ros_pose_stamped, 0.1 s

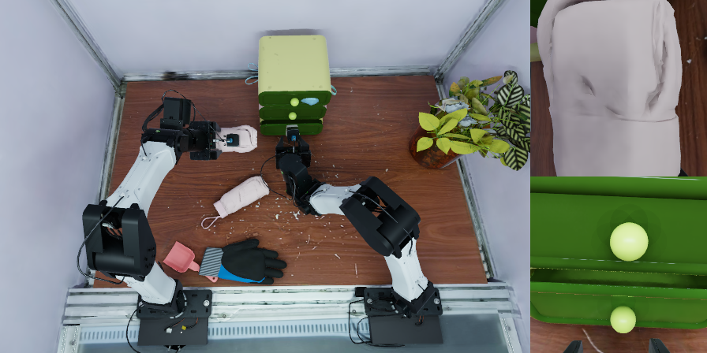R 462 -23 64, 96 2 -29, 3 -100 2, 44. L 430 188 128, 40 -45 -80, -89 2 -46, 48. Camera 15 45 927, 35 1 -93, -1 -100 -2
right_pose: {position: {x: 0.4622, y: -0.0230, z: 0.0637}, orientation: {x: 0.804, y: 0.020, z: 0.594, w: 0.001}}
right_gripper: {position: 0.0437}
left_pose: {position: {x: 0.4297, y: 0.1876, z: 0.1276}, orientation: {x: -0.625, y: 0.713, z: -0.318, w: 0.005}}
left_gripper: {position: 0.0482}

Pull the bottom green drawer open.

right_pose: {position: {x: 0.4519, y: -0.0287, z: 0.0423}, orientation: {x: 0.797, y: -0.005, z: 0.603, w: 0.011}}
right_gripper: {position: 0.0435}
left_gripper: {position: 0.0178}
